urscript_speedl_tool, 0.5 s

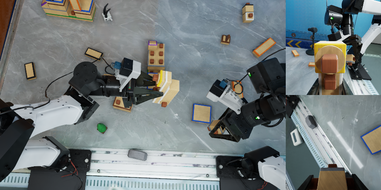R 212 629 119, -54 83 -13, 57 48 67, 54. L 47 579 216, 100 -6 -7, -7 -13 -99, 31. Camera 792, 1 95 32, 100 -1 0

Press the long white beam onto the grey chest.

speedl(in_tool([0.100, 0.006, -0.019, 0.16, 0.57, -0.33]), a=5) # right
rq_move(219) # right
speedl(in_tool([-0.001, -0.001, 0.000, 0.00, 0.00, -0.01]), a=5) # left
rq_move(255) # left
